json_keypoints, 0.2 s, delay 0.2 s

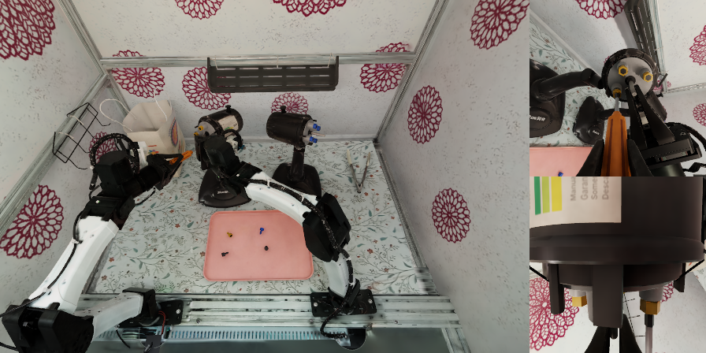R 425 123 341, 82 56 -11, -23 13 -96, 7. L 352 177 335, 78 -57 -25, -2 -43 90, 20. Camera -159 -76 894, 61 0 -79, -5 -100 -3
{"right": {"points": [326.5, 56.5, 354.3, 428.2, 121.5, 353.7, 422.1, 125.2, 327.4]}, "left": {"points": [258.2, 246.0, 365.5, 351.4, 168.8, 352.8, 352.3, 185.9, 317.2]}}

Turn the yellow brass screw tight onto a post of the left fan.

{"right": {"points": [327.5, 56.1, 354.3, 429.5, 119.9, 350.2, 425.0, 122.7, 330.9]}, "left": {"points": [260.9, 246.2, 362.9, 349.8, 169.9, 335.0, 360.2, 186.3, 330.3]}}
